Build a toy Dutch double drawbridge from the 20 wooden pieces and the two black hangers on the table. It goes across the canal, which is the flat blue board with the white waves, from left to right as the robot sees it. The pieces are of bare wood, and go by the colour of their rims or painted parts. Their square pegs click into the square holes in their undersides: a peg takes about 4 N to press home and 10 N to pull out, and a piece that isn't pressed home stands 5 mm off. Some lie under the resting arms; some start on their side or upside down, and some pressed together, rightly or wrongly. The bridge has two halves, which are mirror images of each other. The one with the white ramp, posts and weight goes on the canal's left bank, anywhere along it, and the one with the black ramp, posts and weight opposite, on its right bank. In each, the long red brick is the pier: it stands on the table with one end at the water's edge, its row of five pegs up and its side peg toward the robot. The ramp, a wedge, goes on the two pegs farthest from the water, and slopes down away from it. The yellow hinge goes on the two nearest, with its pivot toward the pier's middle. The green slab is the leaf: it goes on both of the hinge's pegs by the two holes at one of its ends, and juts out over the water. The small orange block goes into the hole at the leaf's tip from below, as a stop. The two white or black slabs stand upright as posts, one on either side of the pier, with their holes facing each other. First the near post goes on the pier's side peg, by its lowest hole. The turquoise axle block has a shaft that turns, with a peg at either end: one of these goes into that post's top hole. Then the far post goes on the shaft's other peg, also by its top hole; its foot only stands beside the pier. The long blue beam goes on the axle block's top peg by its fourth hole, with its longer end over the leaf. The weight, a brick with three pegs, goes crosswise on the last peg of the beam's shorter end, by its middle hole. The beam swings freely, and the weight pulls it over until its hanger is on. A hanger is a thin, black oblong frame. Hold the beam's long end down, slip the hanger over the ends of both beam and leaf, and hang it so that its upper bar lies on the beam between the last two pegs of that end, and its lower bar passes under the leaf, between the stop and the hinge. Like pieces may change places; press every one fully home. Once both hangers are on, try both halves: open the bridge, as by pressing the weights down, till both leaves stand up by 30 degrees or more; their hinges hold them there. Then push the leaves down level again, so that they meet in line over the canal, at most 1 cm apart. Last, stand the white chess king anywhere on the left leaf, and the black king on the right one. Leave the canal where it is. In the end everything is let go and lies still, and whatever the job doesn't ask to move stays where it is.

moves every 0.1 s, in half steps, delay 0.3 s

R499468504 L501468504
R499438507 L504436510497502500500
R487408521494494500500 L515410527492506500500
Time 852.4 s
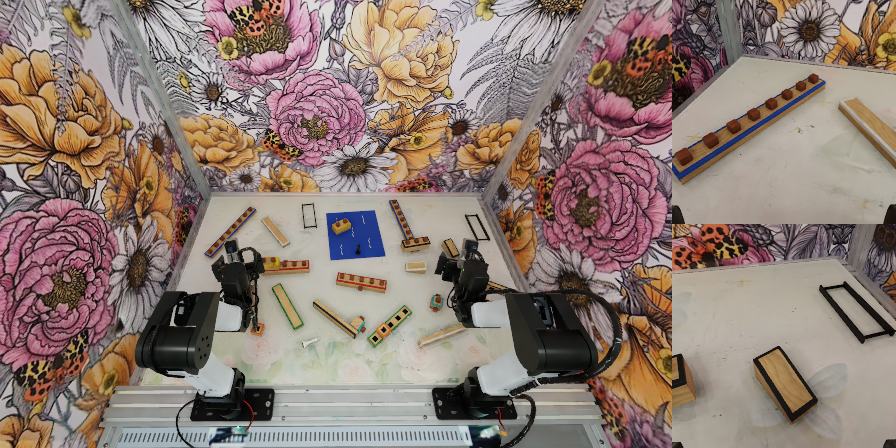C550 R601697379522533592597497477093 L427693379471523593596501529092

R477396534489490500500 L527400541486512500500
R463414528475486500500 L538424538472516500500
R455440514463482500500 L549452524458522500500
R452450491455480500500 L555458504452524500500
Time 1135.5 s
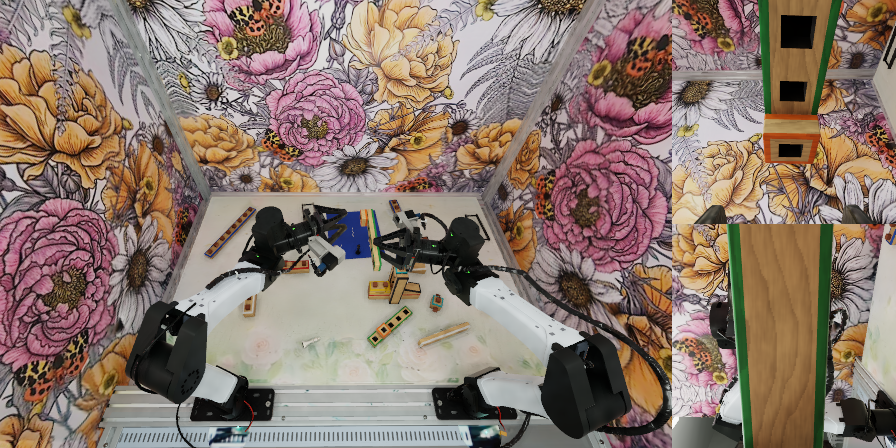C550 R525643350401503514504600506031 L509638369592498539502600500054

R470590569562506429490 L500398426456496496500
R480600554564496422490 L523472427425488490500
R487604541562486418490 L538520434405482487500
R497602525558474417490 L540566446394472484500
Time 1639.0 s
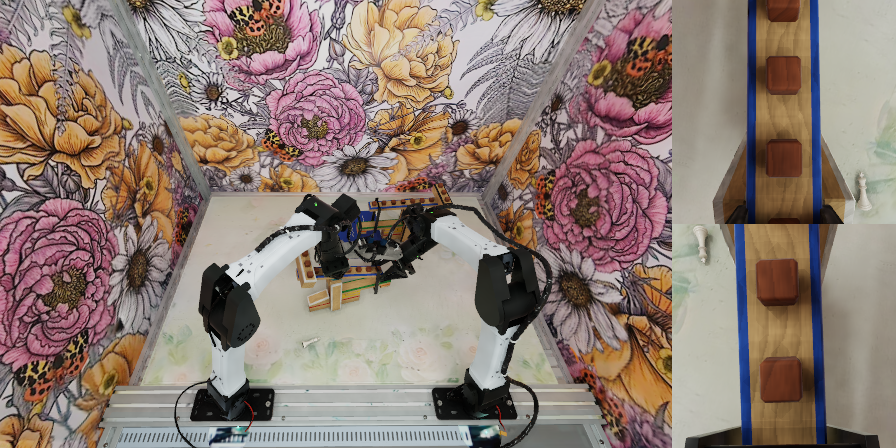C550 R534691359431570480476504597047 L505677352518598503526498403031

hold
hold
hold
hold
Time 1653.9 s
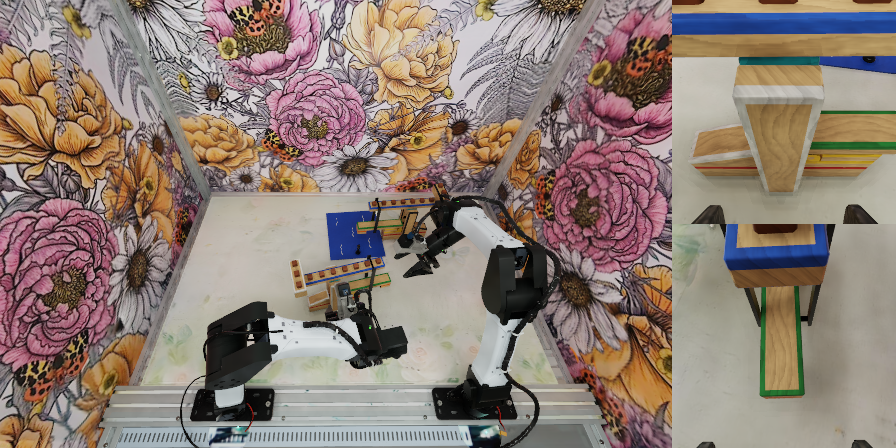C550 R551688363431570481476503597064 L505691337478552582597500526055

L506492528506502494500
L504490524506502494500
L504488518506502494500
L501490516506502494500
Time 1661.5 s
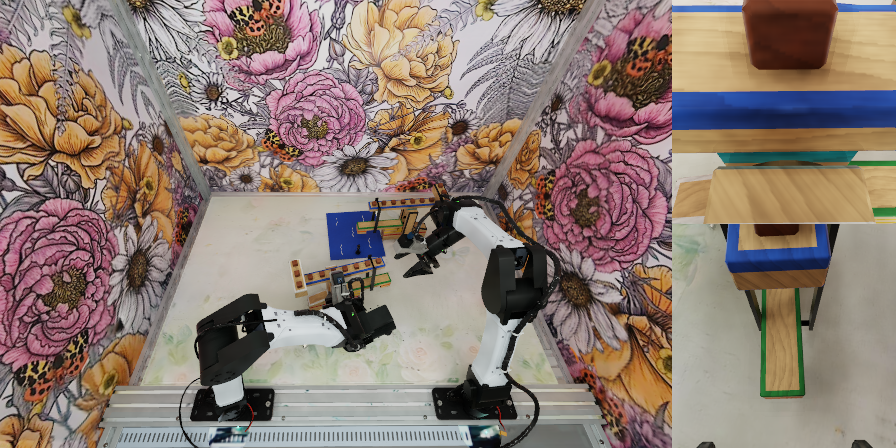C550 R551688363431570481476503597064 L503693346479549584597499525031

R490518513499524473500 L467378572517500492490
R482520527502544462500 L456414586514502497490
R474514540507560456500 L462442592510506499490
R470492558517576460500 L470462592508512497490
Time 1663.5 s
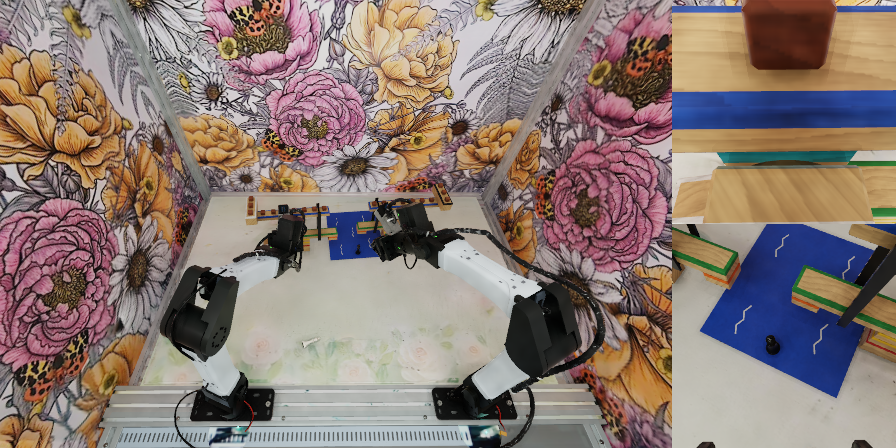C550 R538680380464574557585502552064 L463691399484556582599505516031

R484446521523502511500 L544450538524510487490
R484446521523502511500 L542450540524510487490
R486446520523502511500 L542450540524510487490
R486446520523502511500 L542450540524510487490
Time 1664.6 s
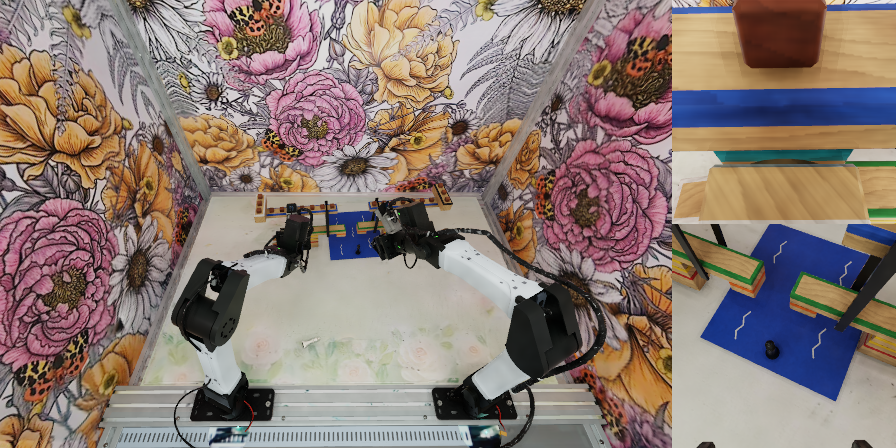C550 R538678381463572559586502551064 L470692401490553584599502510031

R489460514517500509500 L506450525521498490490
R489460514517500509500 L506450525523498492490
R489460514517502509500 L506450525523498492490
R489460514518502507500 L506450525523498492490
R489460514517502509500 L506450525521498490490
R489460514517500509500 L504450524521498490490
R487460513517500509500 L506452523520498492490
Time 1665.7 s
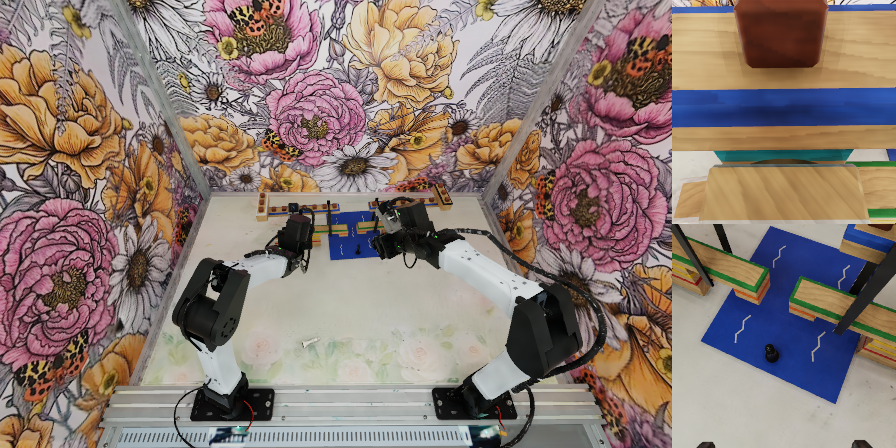C550 R538678381463572559586502551064 L471691402492552585600502509031

R489460514517500509500 L503456520518496493490
R489462514517500509500 L511468517516498493490
R490464513516500507500 L517478511513498496490
R491470511514500506500 L521486510510498496490
R490472510514500506500 L518486510510496496490
R490472510514500506500 L513486510508494497490
R490472510514500506500 L506488509508494497490
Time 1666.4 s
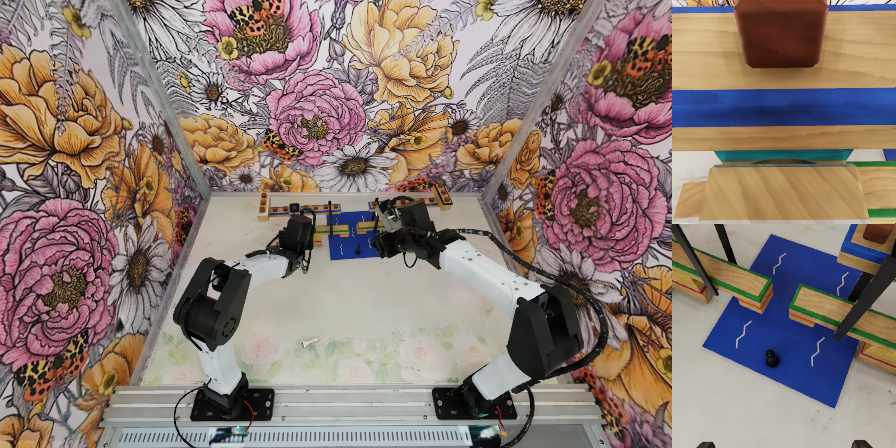C550 R537677381463571560586502551064 L473692402493552585600502507031

R491470511513500507500 L507488510510494496490
R491470511513500507500 L510488510510494496490
R491472511511500506500 L514488511511494494490
R491472511513502504500 L516488510511494494490
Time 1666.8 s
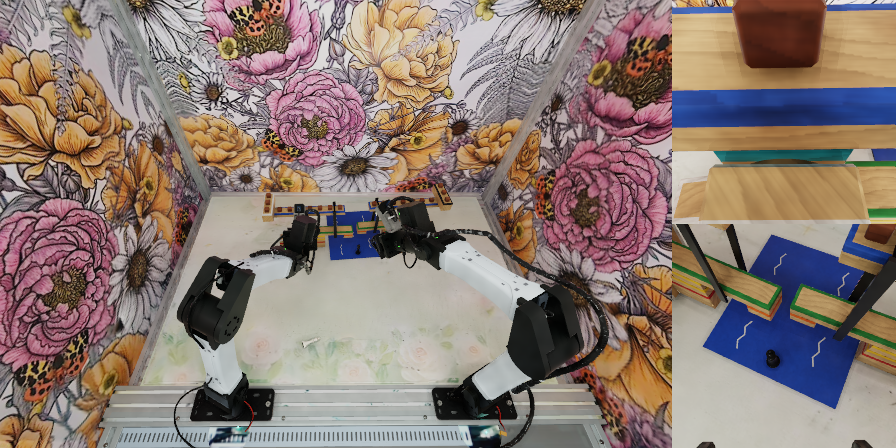C550 R537677381463570560586502551064 L475692402493552585600503507031

R491472511513502504500 L510490510510494496490
R491472511511500506500 L503488508510494496490
R491472511513500507500 L500488508509494494490
R494470511513500507500 L497488508507494496490
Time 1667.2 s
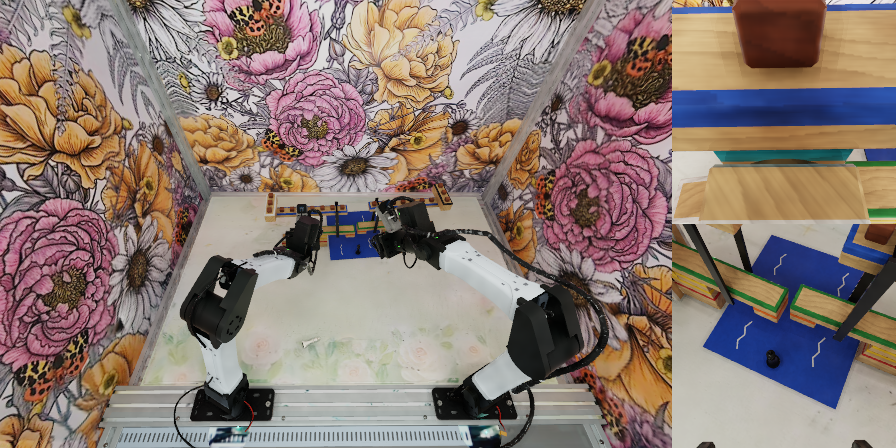C550 R537677381463570561586502551064 L477692402493551586600502507031

R494472511511502506500 L497488508507494496490
R494472511511502506500 L497488508507494496490
R494472511511502506500 L497488508507494496490
R494472511511500506500 L497488508507494496490
R494472511511500506500 L499488507507494496490
R494472511511500506500 L499488507508496497490
R494472511511502506500 L497488506507496499490
R494472511511502506500 L497488506507496499490
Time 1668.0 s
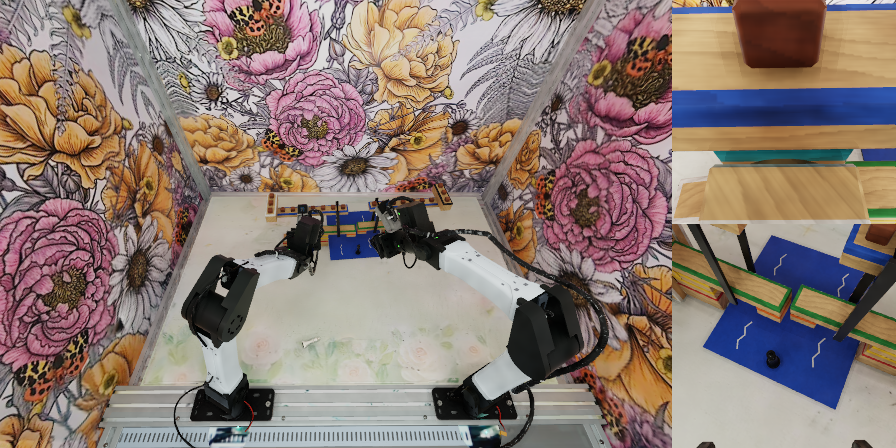C550 R537677381463570561586502551064 L477693403493550586600501508031

R494474511511502506500 L497486506506498497490
R493476510511500506500 L497486506506498497490
R493476510511500506500 L497488506506498497490
R494478508510500504500 L497488506506498497490
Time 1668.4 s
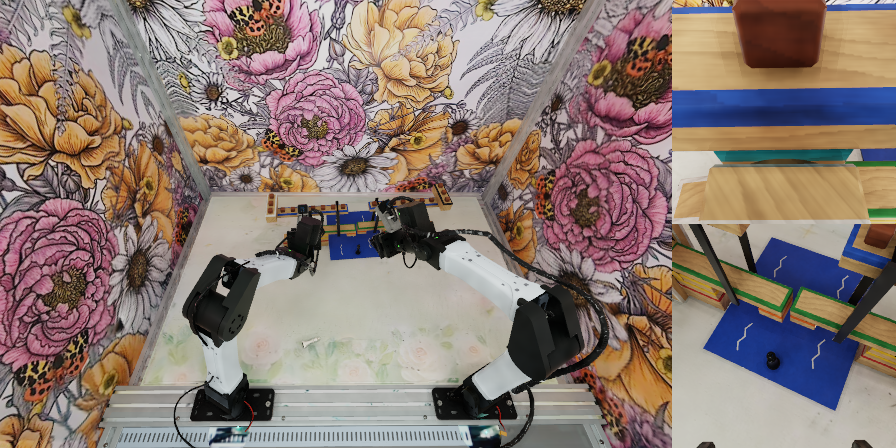C550 R537676381463570561586502551064 L478693403492550586600501508031

R496480507508500506500 L497486506506498497490
R496482507507500504500 L497486506506498497490
R496482507507500504500 L497486506506498497490
R496482507508502503500 L497486506506498497490
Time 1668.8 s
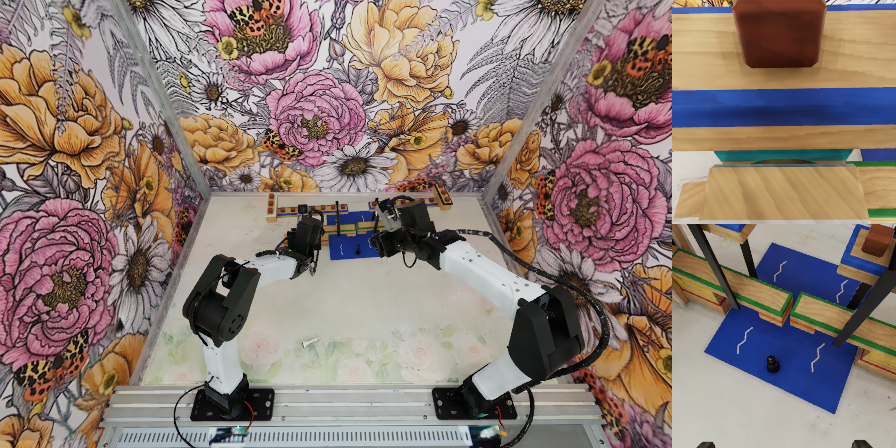C550 R537676382462569562586501551064 L478693403492550586600501508031

R497482508508502503500 L497486506506498497490
R496482507508502503500 L497488506506498497490
R496482507507500504500 L499488504506498497490
R496482507507500504500 L499488504
R494482506507500504500 L497490503
R496482507507500504500 L497492503
R496482507507500504500 L499492501
R496482507507500504500 L499492501
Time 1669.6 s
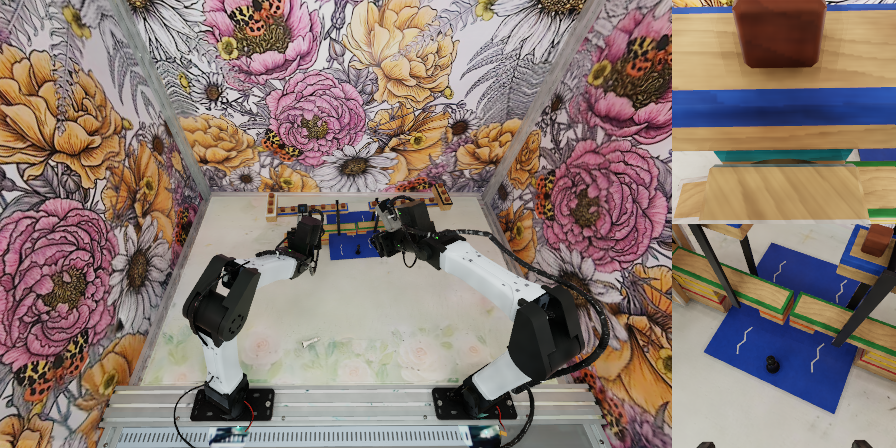C550 R537676382462569562586501551064 L478692403493549587600501508031

R496482507508502503500 L497494500
R496482507508502503500 L496492501
R496482507507500504500 L494490503
R494484506507500504500 L496492501
R494486506507500504500 L497492503
R497486506506500503500 L499492501
R497486506506500503500 L497492503
R497488506506500503500 L499492501
R497486506506502503500 L496492501
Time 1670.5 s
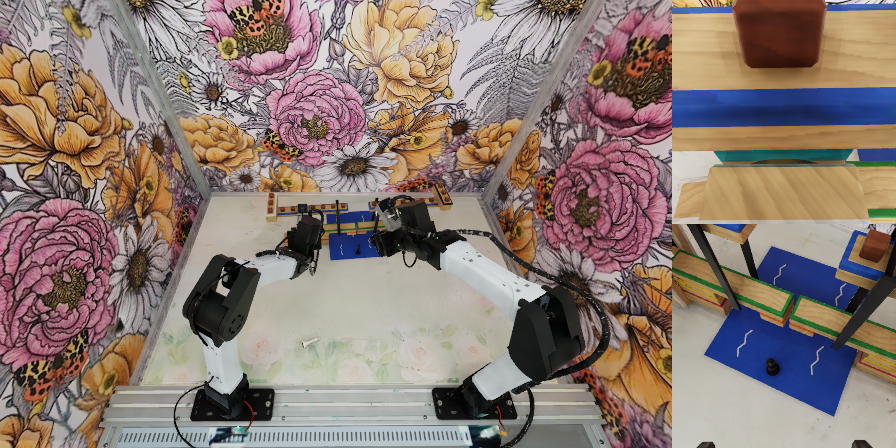C550 R537675382462568563586501551064 L478692403493549587600501508031

R497488506506502503500 L497492503
R497488506506502503500 L496492501
R496488504506500503500 L499492501
R496488504506500503500 L499492501
R496488504506500503500 L499492501
R496488504506500503500 L496492501
R496488504506500503500 L497492503
R496488504506500503500 L499492501
R497488503 L499492501
R497492503 L499492501
L499492501
L499492501
L499492501
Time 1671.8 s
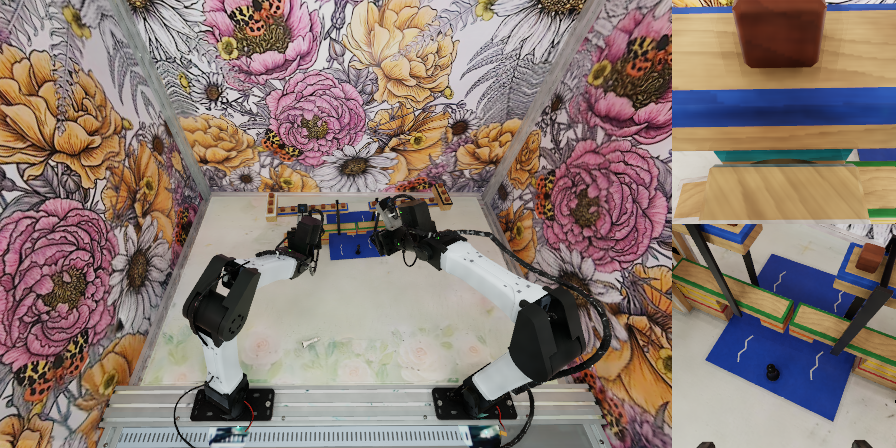C550 R536673383461566564586501551064 L478692403493549587600500508031

L496492501
L499492501
L499494501
L500494500
L500494500
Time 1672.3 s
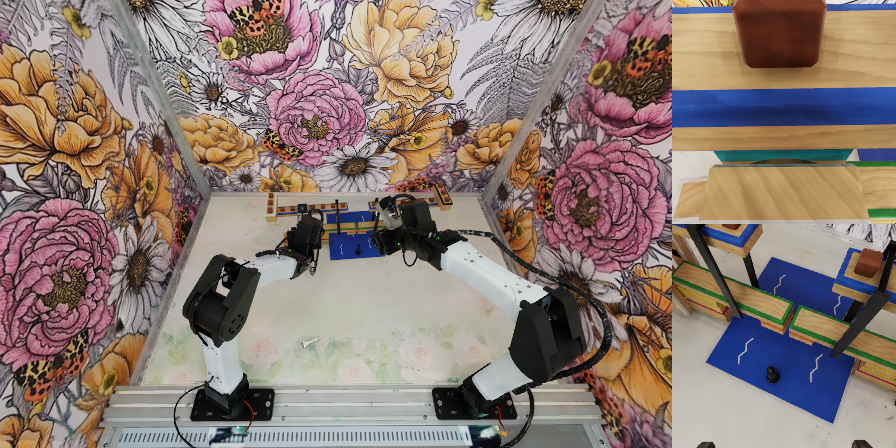C550 R536673383461566564586501551064 L478692403492548587600500509031

L500494500
L500498500
L500502500
L501506501
L500508500
L500512500499500501490
L500516500
L497530494491500506490
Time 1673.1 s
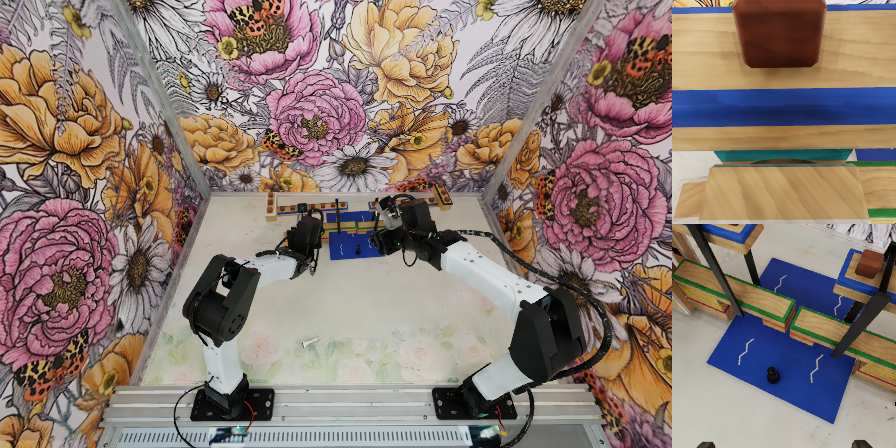C550 R536673383461566564586501551064 L478691404492547588600499509031

L496540490489500506490
L497538489489500506490
L494540486487502507490
L494542483484502507490
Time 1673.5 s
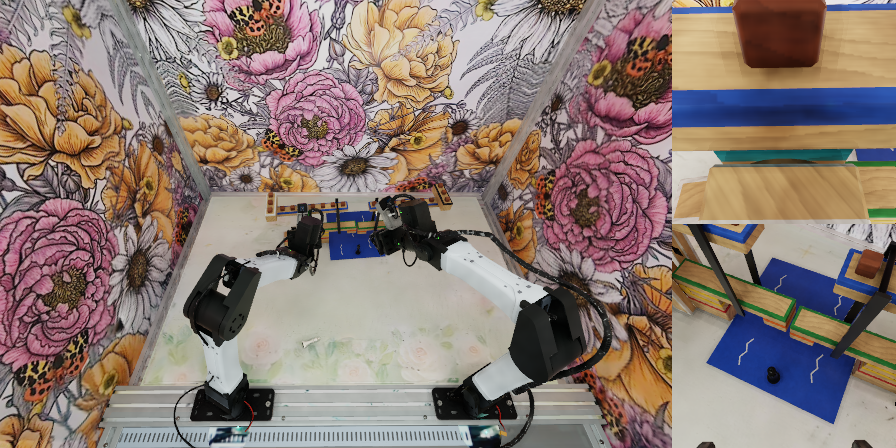C550 R536673383461566564586501551064 L478692404492548588600500509031

L493548482483502508490
L494550480483502508490
L493552479480502508490
L492558475479502510490
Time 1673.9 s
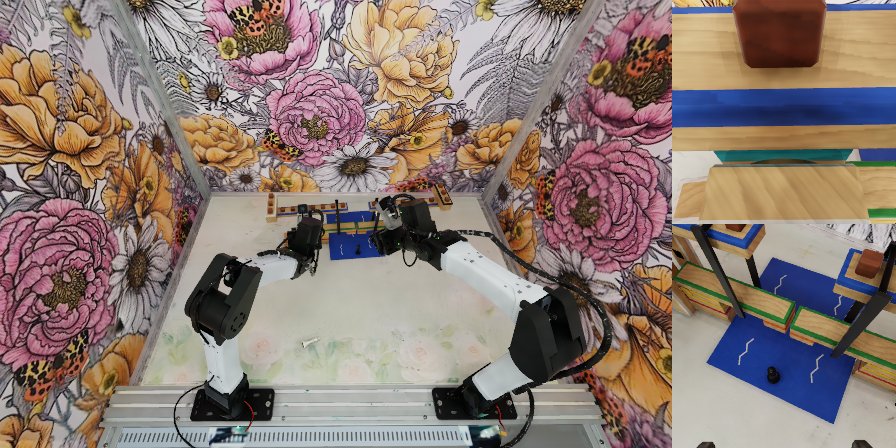C550 R536673383461566564586501551064 L478693404492548587600500509031

L492562475477504511490
L492562475477504511490
L492562475477502511490
L492562475477504511490
L492562475477504511490
L492562475477502511490
L493562473477504511490
L492562475477504511490
L492562475477502511490
L492562475477504511490
L492562475477504511490
L492562475477502511490
L493562473477504511490
L492562475477504511490
L492562475477502511490
L492562475477504511490
L492562475477504511490
L492562475477502511490
L493562473477504511490
L492562475477504511490
L492562475477502511490
L492562475477502511490
L492562475477504511490
L490562473477502511490
L492562475477502511490
L492562475477504511490
L492562475477502511525
L492562475477502511525
L492562475477504511522
L492566472476504510500
L493568470475504511500
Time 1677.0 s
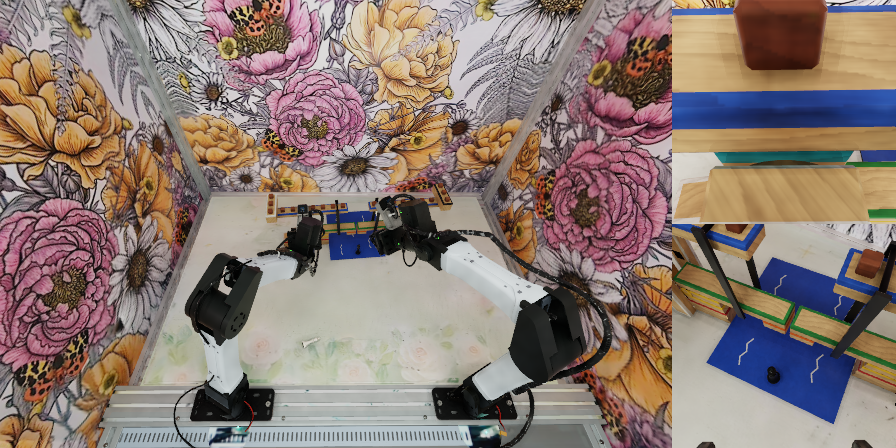C550 R536673383461566564586501551064 L477692404491547588599500510054

L493570470475506511500
R511490514491510508500 L494558463476504510500
R523478528483518517500 L497544458479504510500
R547454550472534531500 L500520443482504507500
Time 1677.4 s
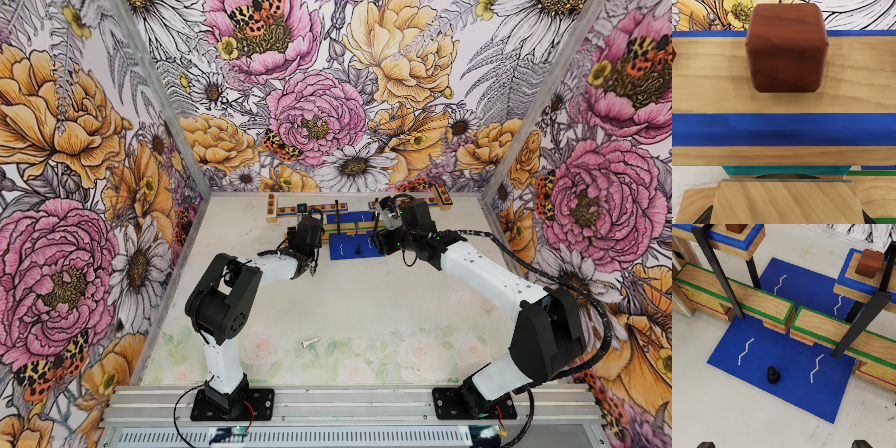C550 R536673383461566564586501551064 L477692404491546588599500510054

R569432564462548544500 L504494434487504504500
R586424561455558554500 L503464432487504504500
R590434548446560559500 L499452439484502507500
R592456533440560562466 L492448455475504514500
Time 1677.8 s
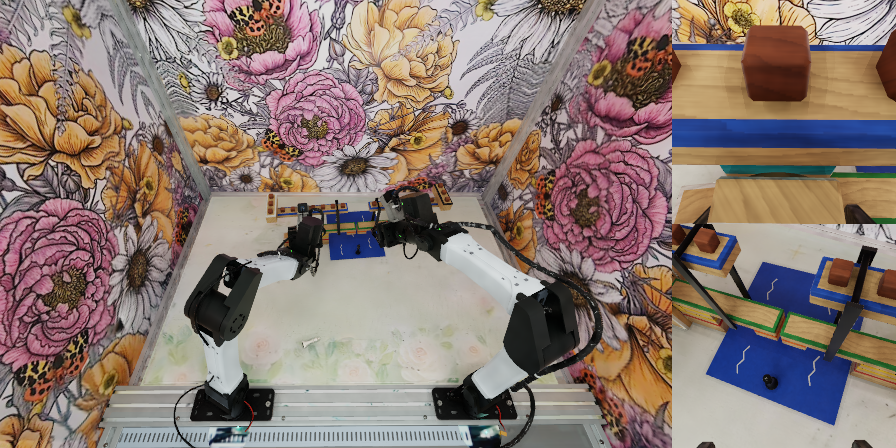C550 R541668391462567564591515538064 L479687403492543590599497510054

R590472526438560565466 L489440466469508520500
R592488521436560566460 L472456486453528535500
R592496521438560568470 L453484496438546551500
R595508521440562571483 L438532500426568562480
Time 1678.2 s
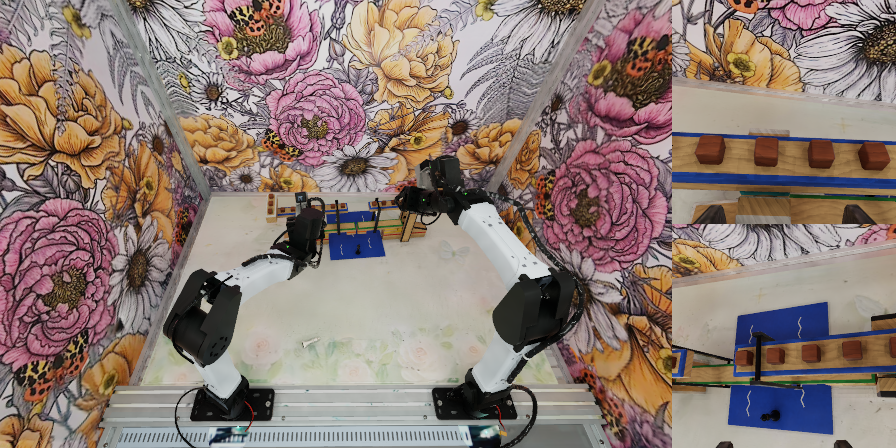C550 R557656403463568563589546501031 L481665401493536593599491510054

R598516521443562571500 L435574494419584566480
R593520517446560568500 L449616480416602561461
R588518517450556566500 L460636469418612554471
R571514509459546558500 L463626449429616537480
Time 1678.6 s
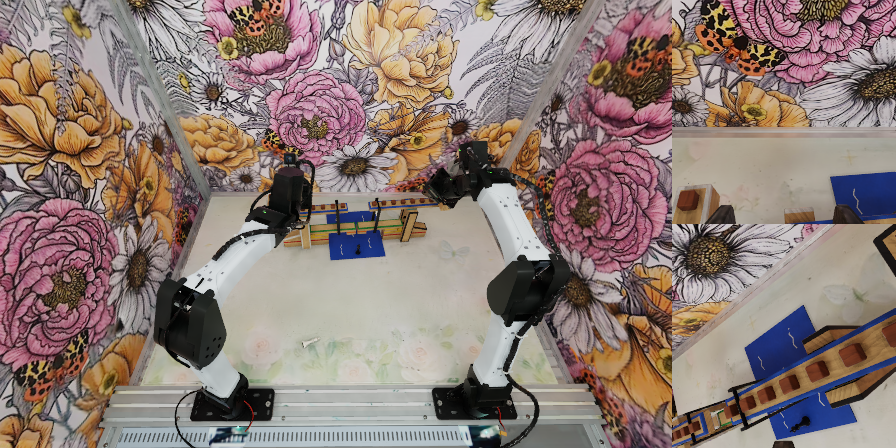C550 R574657411461572558563567460000 L469642408499540592600509497035

R559510500464538552500 L469600435443616522500
R530502490476524535500 L490602425455600508500
R509494486484512524500 L512612424460584500500
R496490484491504514500 L533614428460562494500
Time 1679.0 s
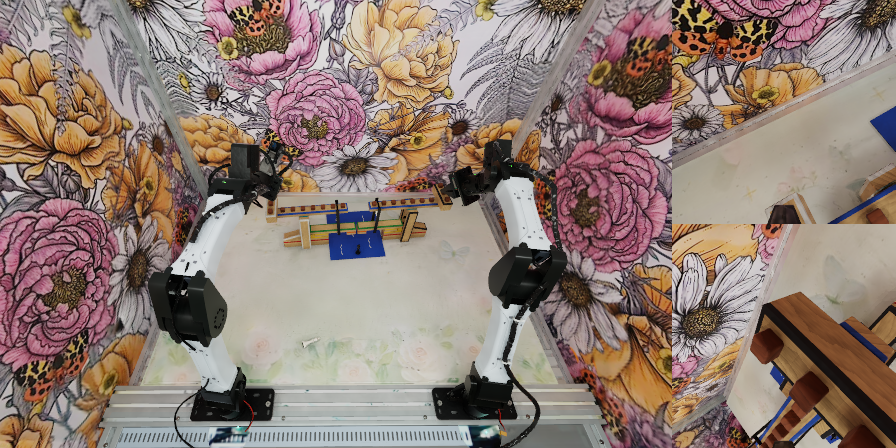C550 R589661416458571556529569434000 L453646413520560578585528456000

R494488486496500510500 L545606438462546490500
R494488489496498507500 L541598445460532489500
R496490487497498506500 L534592449460524489500
R496490487497496506500 L530590451460518489500
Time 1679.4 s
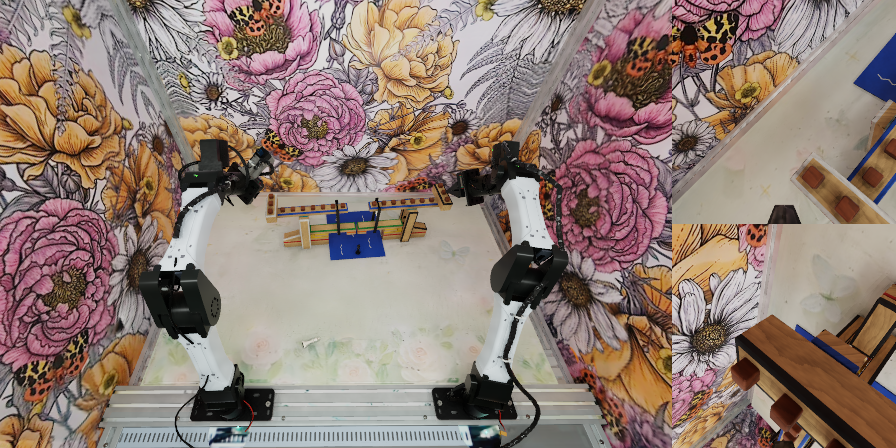C550 R591661416456571555519567428000 L450648410536562570569532436000

R497492489497496506500 L528588452460516489500
R496492487497496506500 L527588453460516489500
R497492489 L527588453460516489500
R497492489 L527588453460516489500
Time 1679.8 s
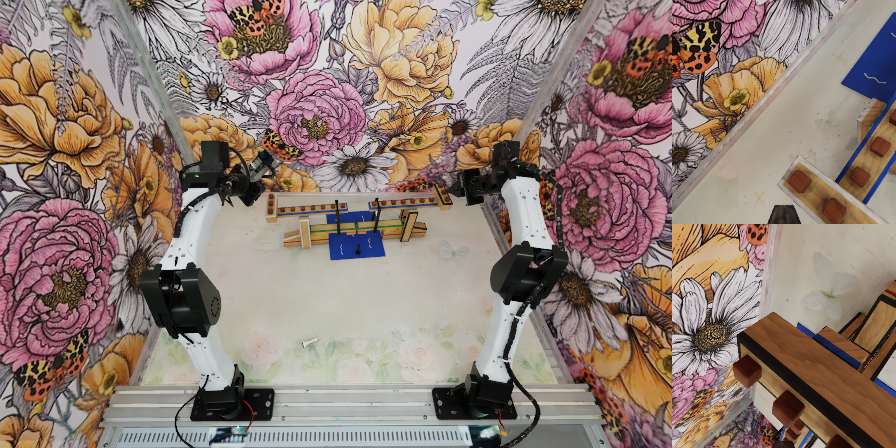C550 R591661416455571555518567428000 L451648409538562569567533433000

R497494489 L527588453460514489500
R499494490 L526588452460514489500
R499494490 L523582455462512490500
R499494490 L520568458466512491500
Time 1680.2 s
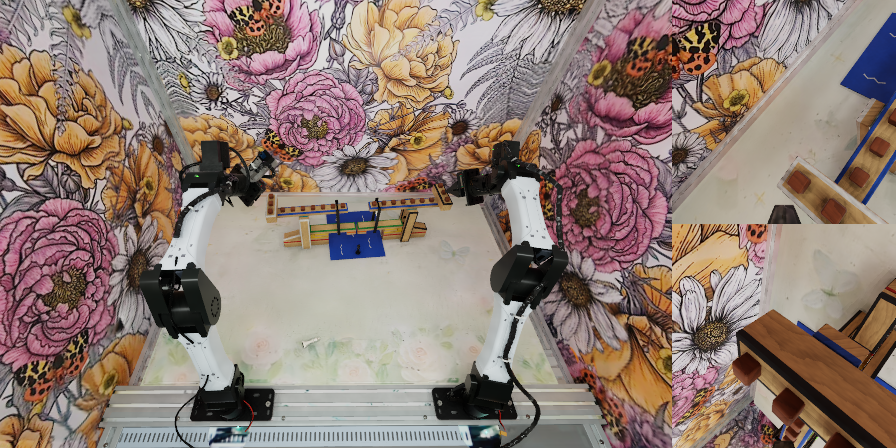C550 R590661416455571555518567428000 L452649409539562568566532432000

R499494490 L521562459469512491500
R499494490 L521560459469512491500
R500494492 L521558459470510490500
R501498493 L519558459470510490500
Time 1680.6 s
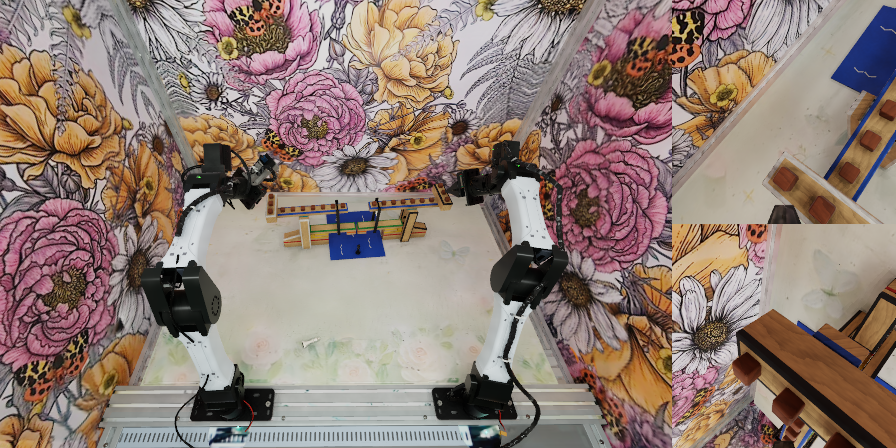C550 R590661416454570554518567428000 L452652409540565565566529431000

R504500496 L519558459470510490500
R504502499 L520558460470510490500
R504502499 L520558460470510490500
R504502499 L520558460472510491500
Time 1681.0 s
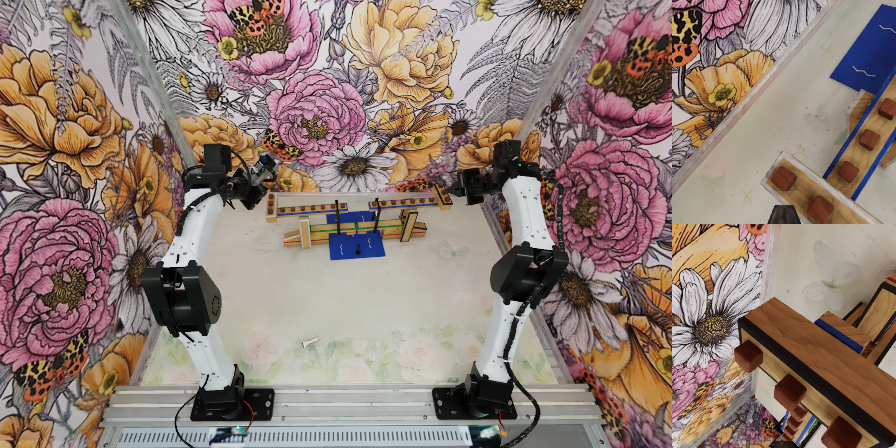C550 R590660415453570553518567428000 L452652408540565565566529430000

R504502499 L520558460470510490500
R504502499 L520558460470510490500
R504502499 L520556460472510491500
R504502499 L520556460472510491500
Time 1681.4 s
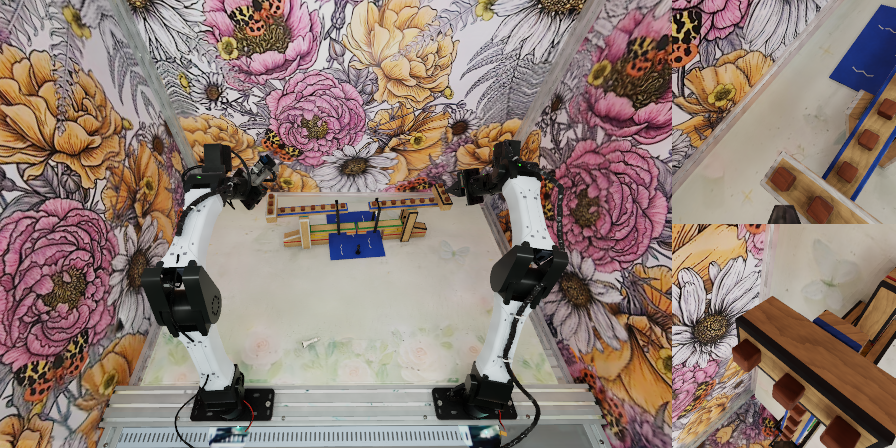C550 R589660415453570553518567428000 L452652408540565565566529430000

R507510499501502499500 L517570458470510493500
R507518499503502497500 L514586455470510493500
R504522499 L516588456470510493500
R503500500510502496500 L517574458476510493500
R508488500511500494500 L511554463483510491500
R513488499511500494500 L504554465484510493500
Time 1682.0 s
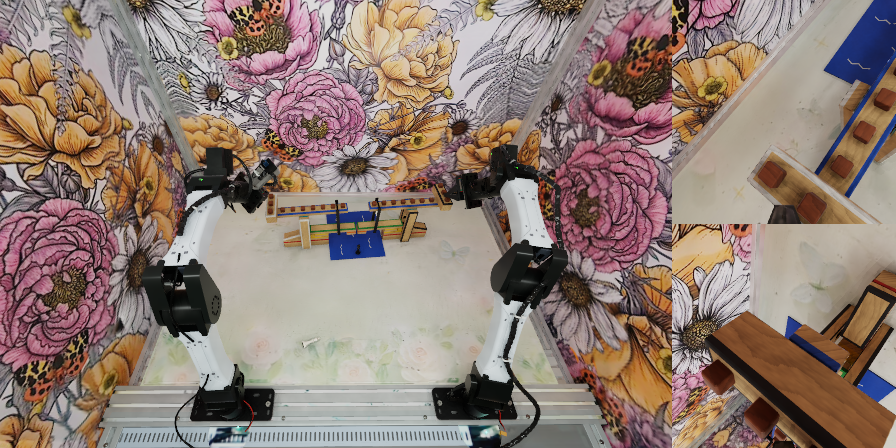C550 R590667415452572550517564425000 L452659407541568561565525428000

R516498499510500496500 L500554460483510491500
R520508497507502496500 L502556456483510491500
R518508496507500496500 L506556455482510490500
R516504499510500496500 L507556453482510490500
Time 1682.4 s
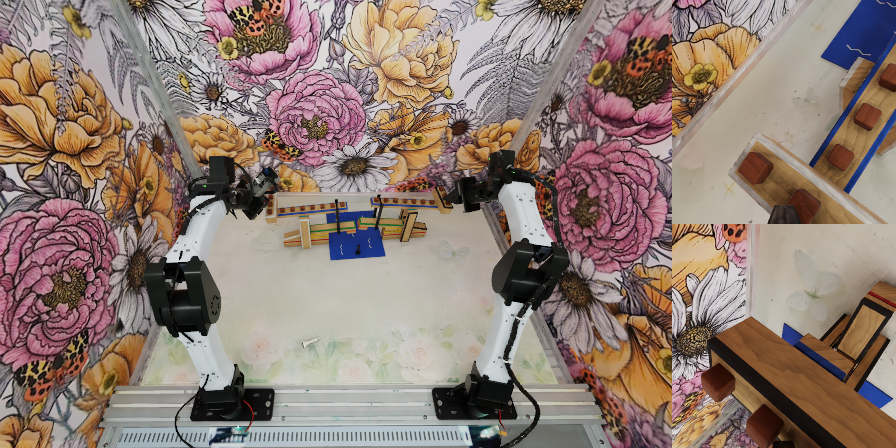C550 R591670415453571552517565426000 L450664408540568561565526429000

R513502499510500496500 L511554455482512490500
R513504499510500496500 L513554453482512490500
R510500499510500496500 L516554453482512490500
R510498499511500494500 L517558455482510490500
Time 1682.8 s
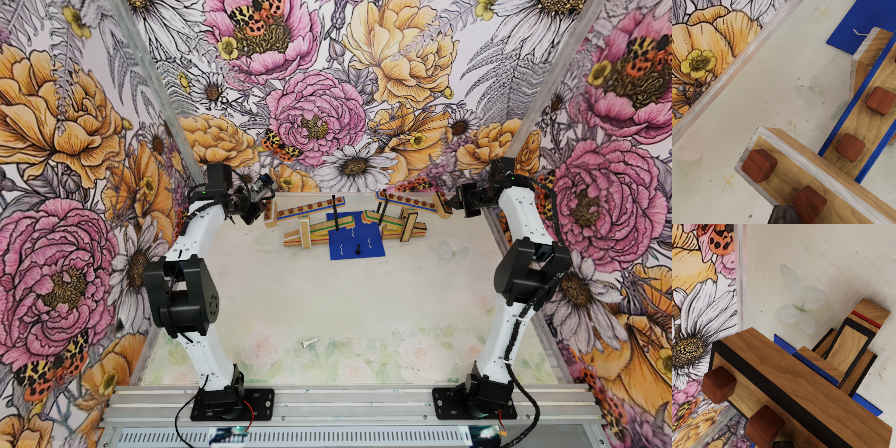C550 R594676415453572551517564425000 L448670408539568561566526429000

R507496499511500494500 L519558453482510487500
R507492499513500496500 L520554455482510487500
R506486500513500496500 L523548455482512487500
R506474500513500496500 L524536456483512489500
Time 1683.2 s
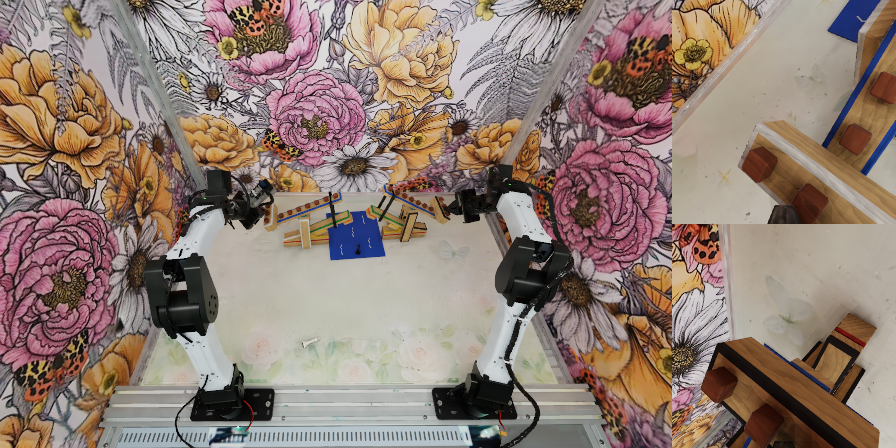C550 R595682415453572551517564425000 L446675407539569562566527429000

R503472500513500496500 L526538455482512487500
R503474500511500497500 L526540455480512489500
R501480499510500496500 L526544455480512489500
R500480500510500496500 L526546455480512489500
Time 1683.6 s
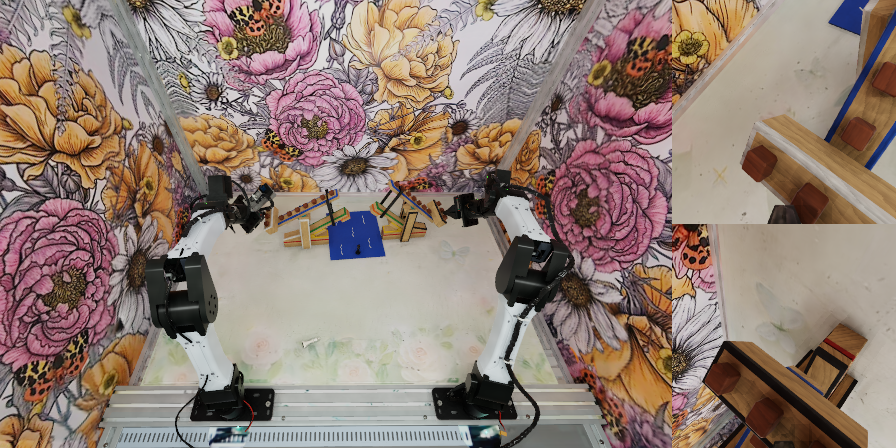C550 R596685415453572551517564425000 L446678407539568562565527429000

R501478499510500496500 L526544455479512487500
R501474499510500496500 L526540455479510487500
R501470499510500496500 L526536455479510487500
R501466499510500496500 L526536455479510487500
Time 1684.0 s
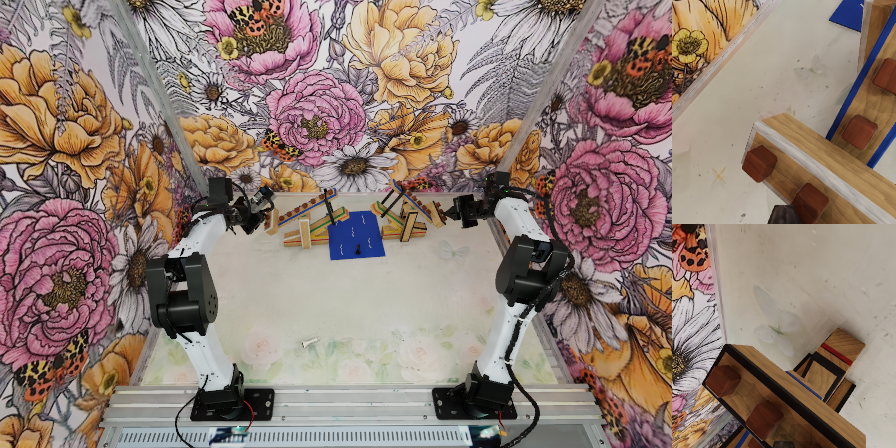C550 R596687415453572551517564425000 L446680407539568562565527429000

R501468499510500496500 L523536455479510487500
R501468499510500496500 L523536455477510489500
R501466499510500496500 L524536453477510489500
R501466499510500496500 L526536455477510489500
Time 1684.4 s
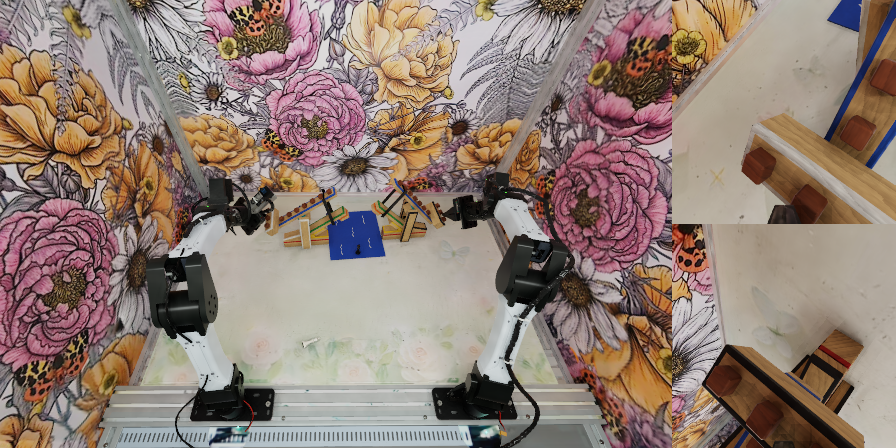C550 R596688415453572551517564425000 L446680407539568562565528429000

R501466499510500496500 L524536453477510489500
R501466499510500496500 L523534455477510489500
R501466499510500496500 L523536455477510489500
R501466499510500496500 L523536455477510489500
R501468499508500497500 L524536453477510489500
R501478501506500497500 L523536455477510489500
R501492501 L523536455477510489500
L523536455477510489500
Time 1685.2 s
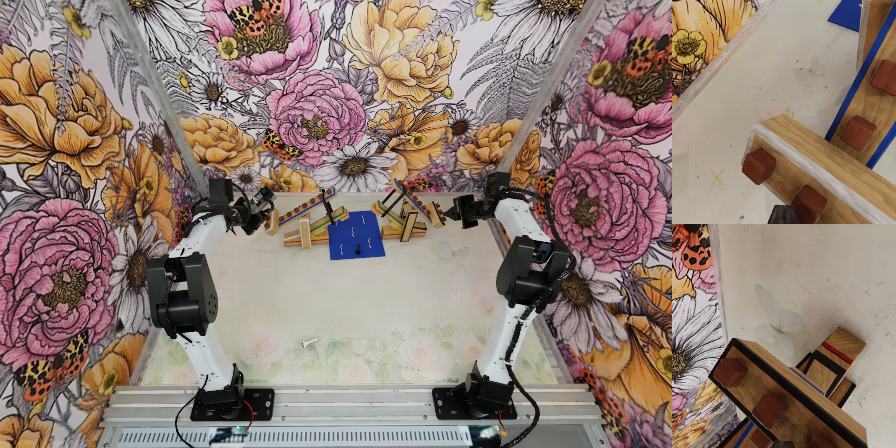C550 R596685415454571554518567427000 L446680407539568562565528429000

R501504501 L523536455477510489500
R501504501 L523536455477510489500
R501504501 L523534455477510489500
R501504501 L521530459479508490500
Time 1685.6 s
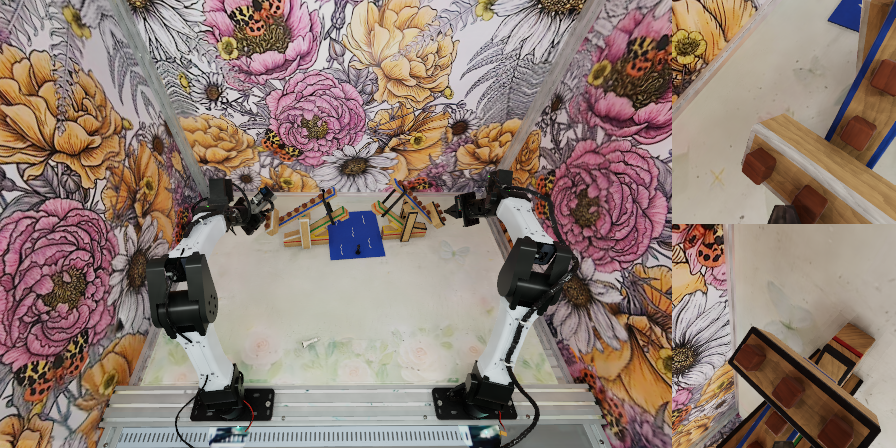C550 R596683415454570554518567428000 L446680407539568562565528429000

R501504501 L513522468484504493500
R501504501 L509518475487502496500
R501504501 L504514479489502497500
L504508482490500499500
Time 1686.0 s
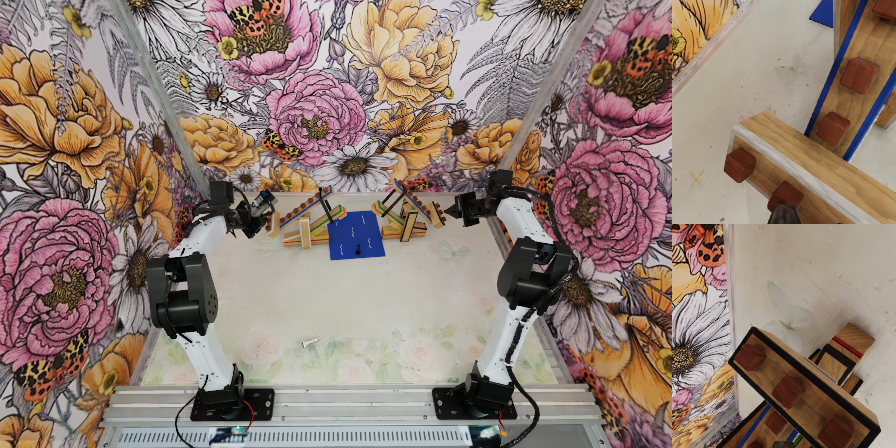C550 R596683415454570554518567428000 L448682405544569558563522426000

L503508483490500499500
L503508483490500499500
R513472504501498499500 L496498484493500499500
R525442506503496497500 L492488486493500499500
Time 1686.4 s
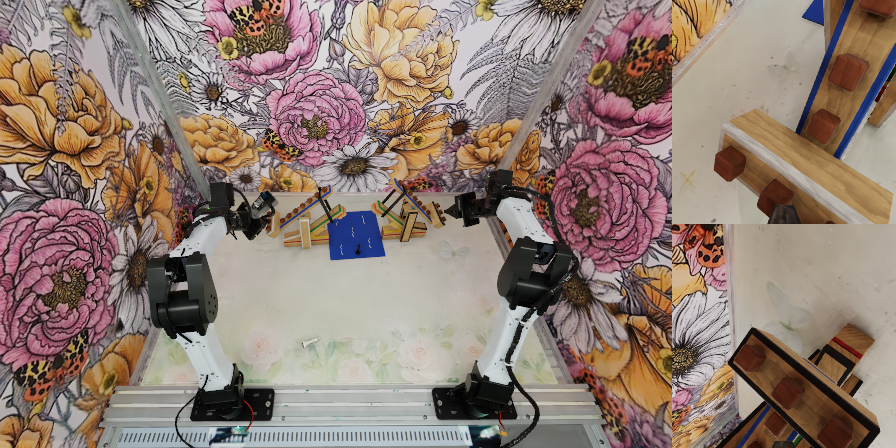C550 R596683415454570554518567428000 L448683404545569557563521425000

R506416503514482483500 L486474489494500500500
R480418491520466472500 L482460493
R445434476523452460500 L470438499500500500500
R425430470530444451500 L466430497500500500500
R412420466537438444500 L476454490
